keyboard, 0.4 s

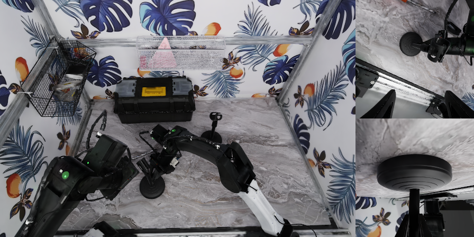R -105 813 354, -51 73 -46, 66 -1 -75, 14. L -158 611 264, 22 90 38, 70 -41 58, 66. Camera 883, 0 77 64, 100 0 0

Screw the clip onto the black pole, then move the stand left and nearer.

R> f1 x14 L> x1
